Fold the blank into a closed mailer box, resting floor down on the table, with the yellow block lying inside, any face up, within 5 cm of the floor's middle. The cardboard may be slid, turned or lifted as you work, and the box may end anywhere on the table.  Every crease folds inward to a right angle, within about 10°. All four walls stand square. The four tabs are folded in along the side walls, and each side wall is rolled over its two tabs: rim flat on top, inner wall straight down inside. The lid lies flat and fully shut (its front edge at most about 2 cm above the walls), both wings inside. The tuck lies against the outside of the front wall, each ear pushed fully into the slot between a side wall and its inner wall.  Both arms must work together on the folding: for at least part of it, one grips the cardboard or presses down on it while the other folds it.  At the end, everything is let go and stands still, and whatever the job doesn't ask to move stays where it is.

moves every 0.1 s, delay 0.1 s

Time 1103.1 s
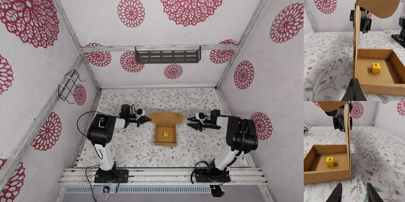C551 R558696360405516526525494597039 L496696365599513500500503400002

R497498488494499504500
R498498490494500504500
R498498491493500504500
R498499491494500504500
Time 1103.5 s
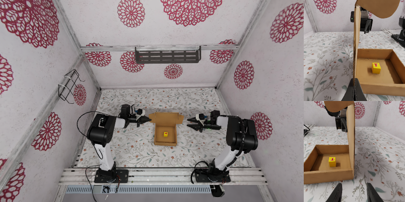C551 R558695358404516524524493597039 L496696365599513500500503400002

R498499491493500504500
R498499491493500504500
R498499491493500504500
R498499492493500504500
R498499492493500504500
R498499492493500504500
R498499492493500504500
R498499492493500504500
R499499492494500503500
R499500494495500502500
R499501495497500501500
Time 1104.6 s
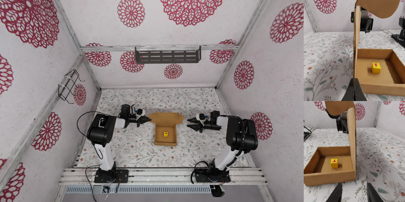C551 R558695357404514524524497597039 L496696365599513500500503400002

R499501497
R500501497
R500501497
R500501497
